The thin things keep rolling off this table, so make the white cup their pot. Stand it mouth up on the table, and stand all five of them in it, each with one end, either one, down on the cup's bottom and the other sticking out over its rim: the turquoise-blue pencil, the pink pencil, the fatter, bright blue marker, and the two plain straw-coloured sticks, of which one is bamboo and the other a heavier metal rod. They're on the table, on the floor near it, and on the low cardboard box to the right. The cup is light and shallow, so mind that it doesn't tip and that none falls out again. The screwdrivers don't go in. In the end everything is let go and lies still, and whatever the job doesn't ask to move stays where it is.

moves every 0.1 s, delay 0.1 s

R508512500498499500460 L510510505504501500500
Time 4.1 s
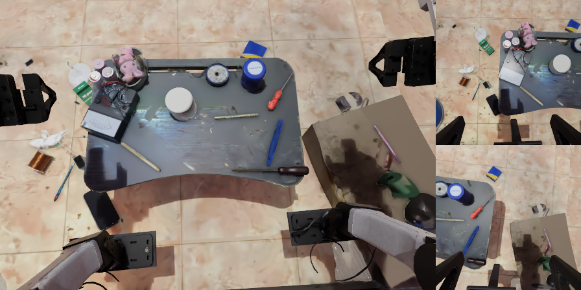C575 R583599316497587549599497511095 L424599297498588548600499506095

R517525500496497499460 L520521509507502500500
R523534500495496499460 L528528512511503500500
R515522502498495499477 L520513513512501500500
R513519504500493499486 L517508518515499500500
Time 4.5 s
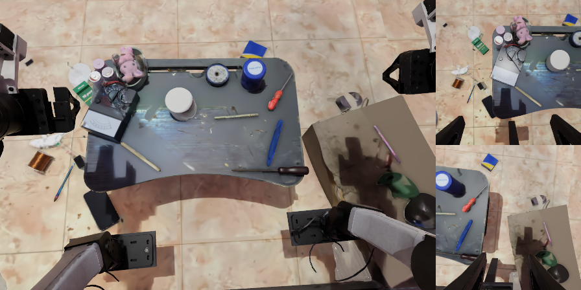C575 R589609315499591541600497509041 L431609297501587549600498502095

R516522505501492499500 L518509522516499500500
R521531504498492500500 L525519520515500500500
R515522504500493500500 L517510517513499500500
R514521507500492499500 L516507519514499500500
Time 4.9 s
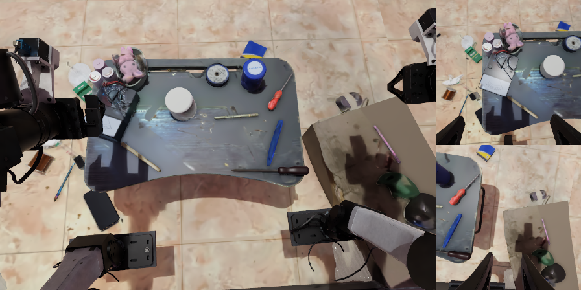C575 R595617314498593537599497513033 L438617300503582557600498499095

R516526507499492499500 L517507521516499500500
R521534505497493500500 L524515519516500500500
R516526505498494500500 L517508516513499499500
R515525505498493500500 L515504518515499499500
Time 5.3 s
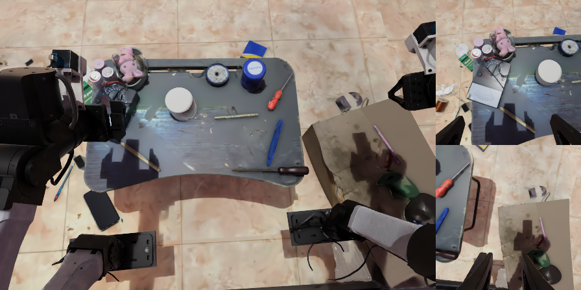C575 R601627314498594533599497517033 L445624304504577564600499496095

R517526506499493499500 L516504520516499499500
R521534504497493500500 L523512519516500499500
R515527503497494500500 L517506516513499499500
R516527504498493500500 L515502518514499498500
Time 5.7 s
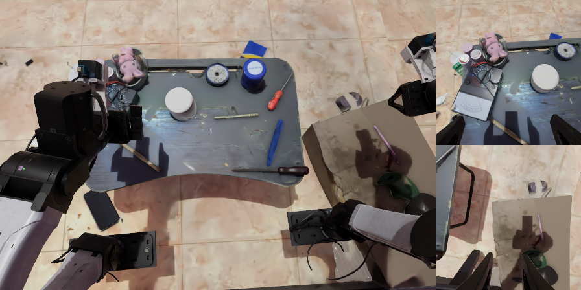C575 R607636314497596528598497521033 L451632307505571570600499494095

R518527504498493499500 L516502519515499498500
R523535502496494500500 L521511518515500498500
R517528502497495500500 L517508515512499499500
R517528502497494499500 L516505517512499498500
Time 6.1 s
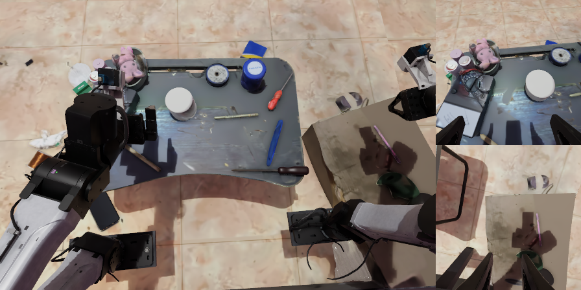C575 R614645314496597524597497525033 L457637309506565576600500492095

R519529501497494499500 L516503518514499498500
R524536500495494499500 L520509518514500498500
R518530499495495499500 L515506514511499498500
R518529499496494499500 L515502515512499498500
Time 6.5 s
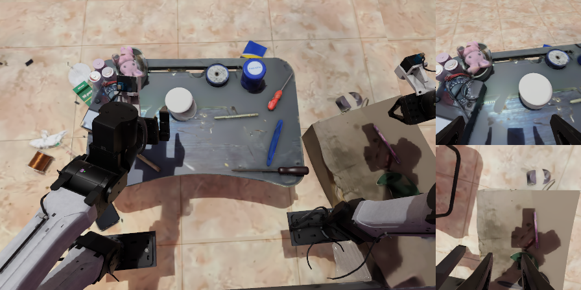C575 R620654315496598520596498528033 L462643312507560580600501490095

R520530500496494498500 L516500516514499497500
R524537498495494499500 L519507515513500498500
R518530498495495499500 L514505511510500498500
R518529498495495499500 L513500512511499497500
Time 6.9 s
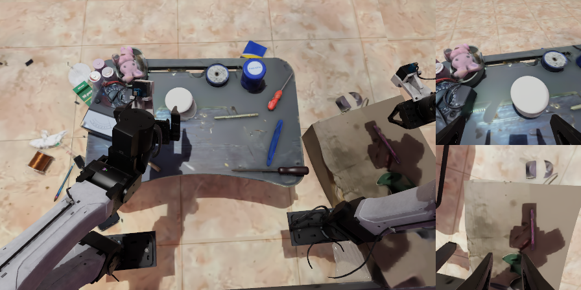C575 R626664314496599515595498532033 L467649315508554584599502489095

R520529499495495498500 L514498513513499497500
R525536499494495499500 L517504513512500497500
R521526500496496499500 L513503509510500498500
R523524502497495498500 L512498510510500497500
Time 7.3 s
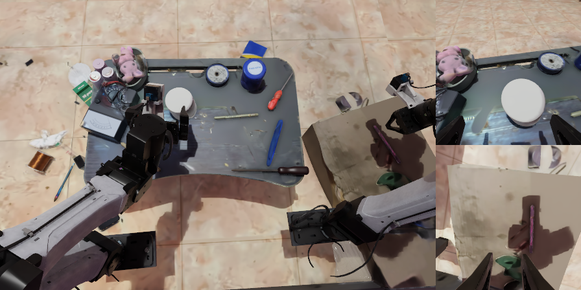C575 R632675313496600509593500536033 L472654318509549587599502488095

R525524503497494497500 L513496510511500497500
R526530502495494498500 L514501510510500497500
R520527500495495499500 L510501507508500498500
R517522499496496499500 L507497506508500498500
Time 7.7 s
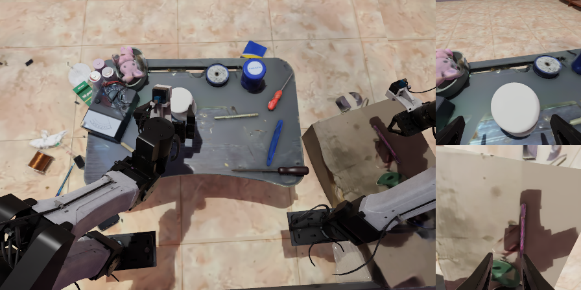C575 R639684314498600505592499539033 L475656320511544589599502487095

R515517500497496499500 L506493505508500498500
R516516500497497499500 L506496503506500499500
R513516499497497500500 L505499502504500500500
R510514498497497501500 L503499501504500500500
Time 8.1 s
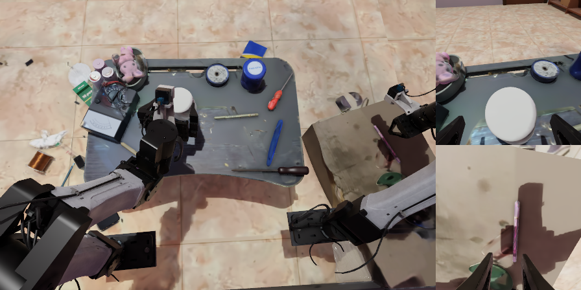C575 R643690314500600503591499542033 L477656321512539591599500487095

R508512498497498501500 L503499501503500501500
R507510498497498501500 L503500501503500501500
R505510498497498501500 L503500500
R505510498497498501500 L503500501
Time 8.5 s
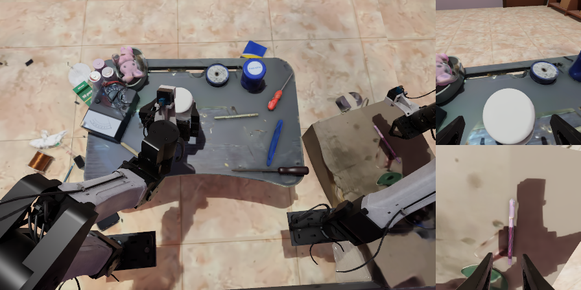C575 R646693314501600501590499543033 L478657322511538592599501487095

R505510498497498501500 L503500501
R504508497 L502500501
R502506497 L502499501
R501504497 L502498500
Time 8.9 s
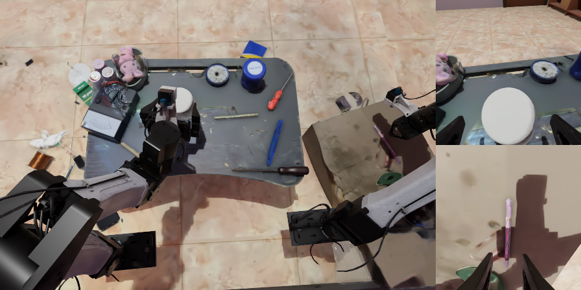C575 R647695314501600500590499544033 L478657322511538592599501488095

R500503497 L502497500
R500503497 L502498500
R500504497 L501499500
R499503497
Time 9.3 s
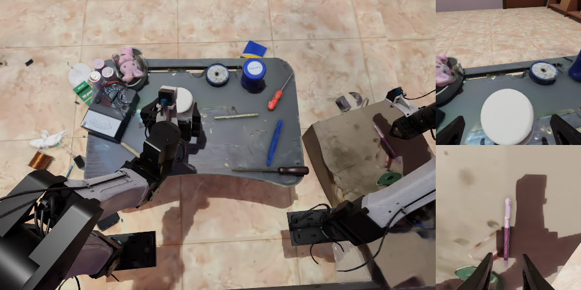C575 R648695314502600500589499545033 L478657322511537592599501487095

R497502497
R497501497
R497500498
R498500499
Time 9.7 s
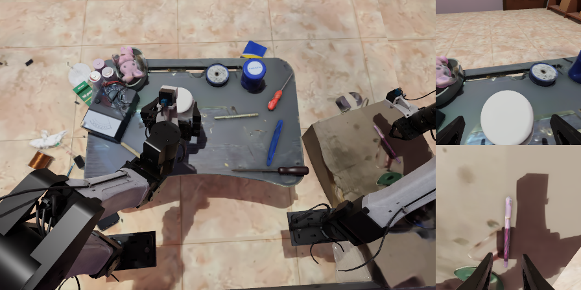C575 R648696314501600499589500545033 L478656322511536593599501487095

hold
hold
hold
hold
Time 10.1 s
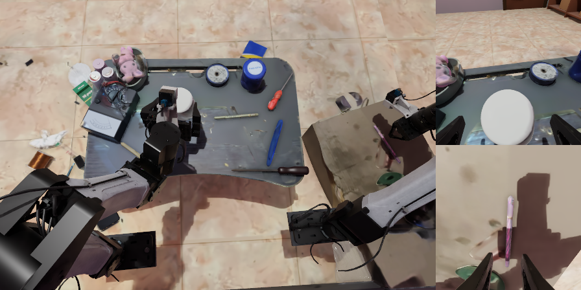C575 R648696314500600498589501545033 L478657322511536593599502487095

L502510505
L503517509
L504521512
L504507513503501498500
L505496515505501496500
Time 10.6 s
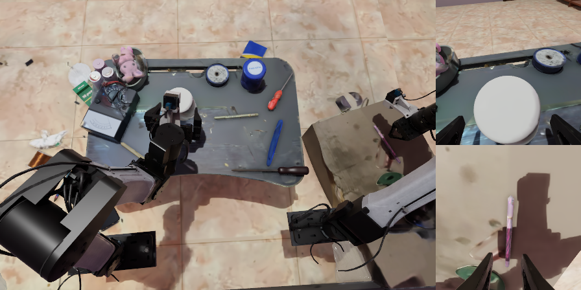C575 R648696314500600498589501545033 L478666322510541591599504487095

L505494515506501496500
L504498515505501496500
L502501513503500497500
L502499512503500497500
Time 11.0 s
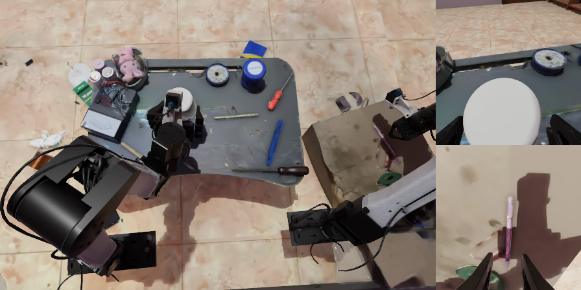C575 R648696314500600498589501545033 L480668324511539592599503486095

L503497512503500497500
L502499512503500498500
L501500510502501498500
L501499509
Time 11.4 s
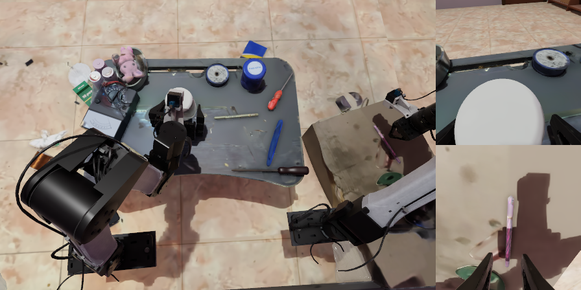C575 R648696314500600498589501545033 L480670326511538592599503487095

L501496508
L501494507502500498500
L501494506
L500495506
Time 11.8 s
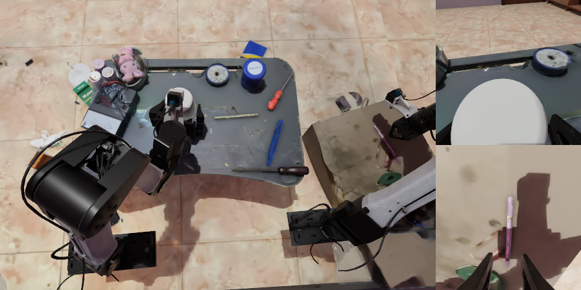C575 R648696314500600498589501545033 L480670327512538592599502486095

L500496505
L500498503
hold
hold
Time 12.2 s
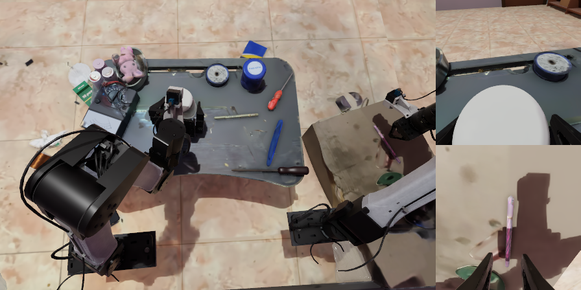C575 R648696314500600498589501545033 L480669328512536592599502487095

hold
L500500500500500500471
L500500500500500500471
L500500500500500500486
L500500500500500500488
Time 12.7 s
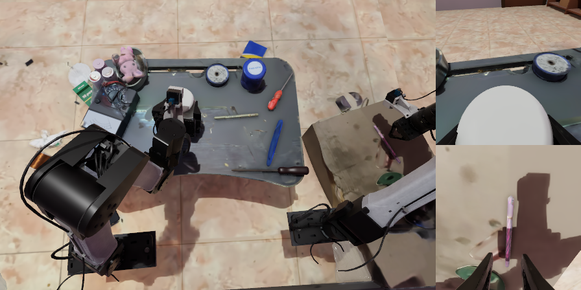C575 R648696314500600498589501545033 L480669328512536592599501486078

L500500500500500500488
L500500500500500500488
L500496500497500500490
L500492501494500501490
L500487501486500502490
L499483500480500502490
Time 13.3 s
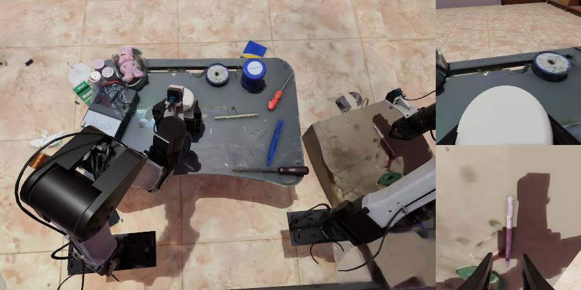C575 R648696314500600498589501545033 L481668329512539591599502486078

L499485498475500503490
L497495491470500504490
L494510483465500506490
L492517477463500507490
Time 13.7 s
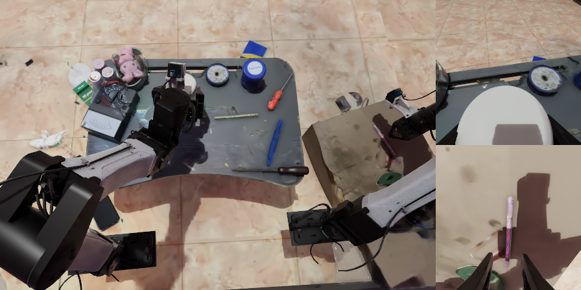C575 R648696314500600498589501545033 L483658333512553584599499486078

L492516475463500507490
L492512474465500506490
L493511473466500506490
L492516471465499506490
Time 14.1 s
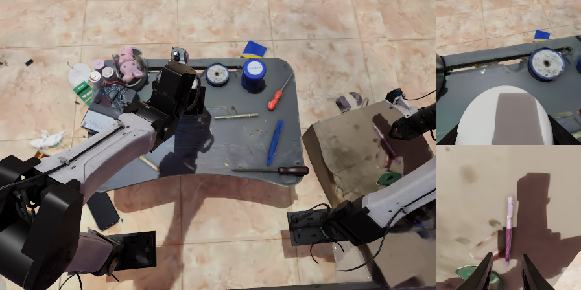C575 R648696314500600498589501545033 L483658332510575565599499485078

L491520468463499507490
L490518467464499507490
L490514467464499506490
L491512467465500506490
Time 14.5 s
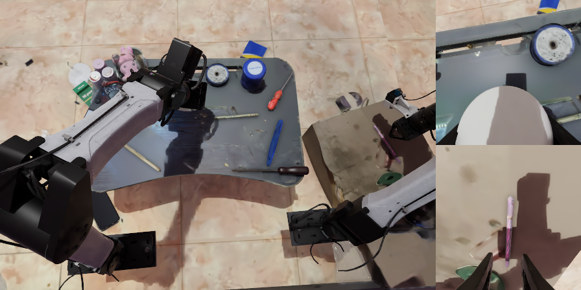C575 R648696314500600498589501545033 L483660330507591542599499485078

L491513467465500506490
L491514466465500506490
L490516466464500507490
L490515467464500507490
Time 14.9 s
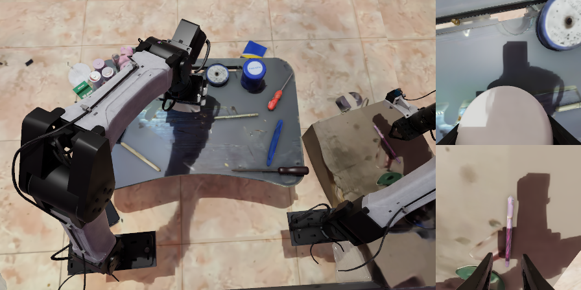C575 R648696314500600498589501545033 L483663328504599516599498486078

L490513468466500506490
L489510467469500506490
L489507467471501506490
L489507468472501506490
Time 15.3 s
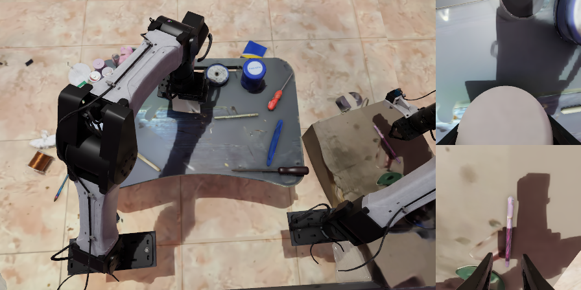C575 R648696314500600498589501545033 L483667328501600496599498487078

L489509467473501506490
L489510466474501506490
L489510465477501505490
L489509464480501505490
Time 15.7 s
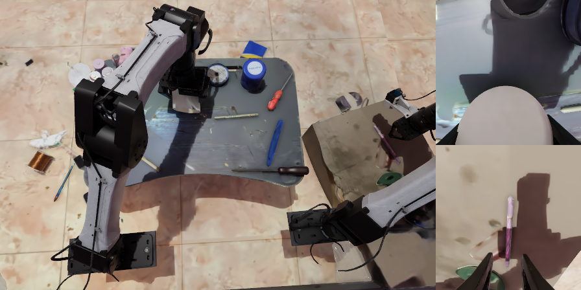C575 R648696314500600498589501545033 L483668329500599483599497487078

L489509464482501505490
L489509465482501506490
L489509465482501506490
L489508465482501506490
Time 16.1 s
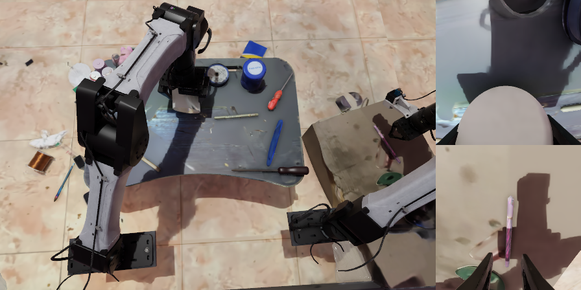C575 R648696314500600498589501545033 L483668329501598482599497487078

L489508466483501506490
L490508469484500506490
L500500500500500500490
L500500500
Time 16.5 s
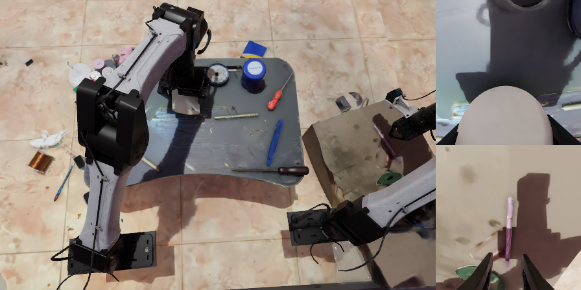C575 R648696314500600498589501545033 L483668328501598480599497487078

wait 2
L500501499500500500517
L500501499500500500517
L500499499499500500512
L500495501
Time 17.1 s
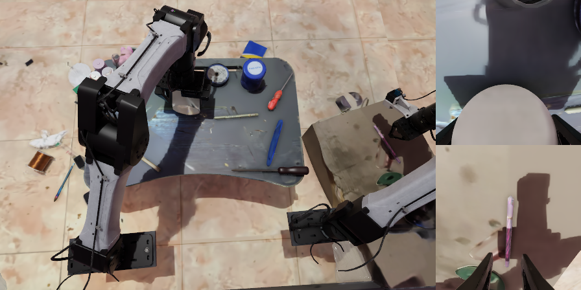C575 R648696314500600498589501545033 L483670327500598479599497487094

L501493501
L501493500
L500494499
L499495499
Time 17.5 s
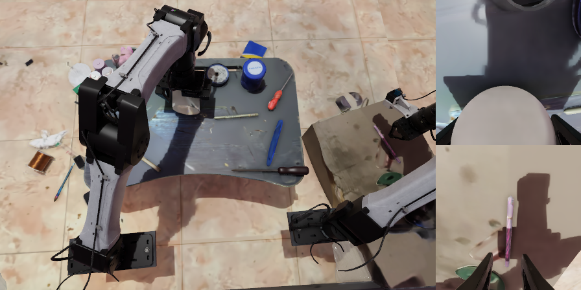C575 R648696314500600498589501545033 L483670328501598480599496487094

L499496500
L500496500
L500497500
hold
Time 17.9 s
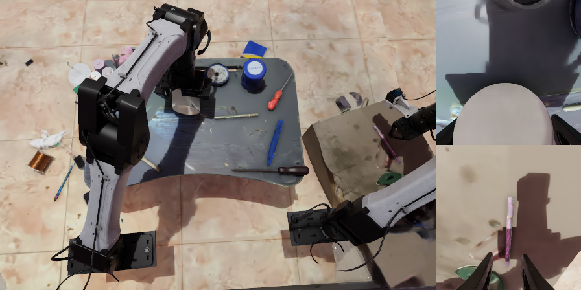C575 R648696314500600498589501545033 L483669327501598479599496487094

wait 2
L500500500508499500500
L501500501516498500500
L501497505524497499500
L506489518532497498500
